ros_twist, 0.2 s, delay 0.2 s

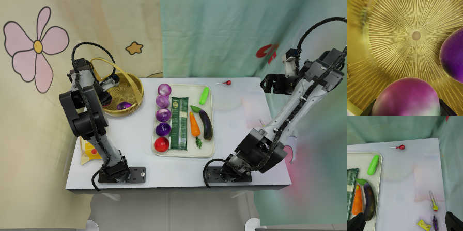R 251 -358 332, 61 7 -79, 0 -100 -9, 93. L 356 344 93, 26 -7 -96, -74 -66 -16, 65. Camera -199 30 902, 49 -2 -87, -1 -100 2

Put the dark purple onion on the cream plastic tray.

right_twist: {linear: {x: 0.000, y: 0.000, z: 0.000}, angular: {x: 0.00, y: 0.00, z: 0.00}}
right_gripper: {position: 0.093}
left_twist: {linear: {x: -0.018, y: -0.003, z: 0.069}, angular: {x: -0.07, y: -0.30, z: -0.31}}
left_gripper: {position: 0.059}
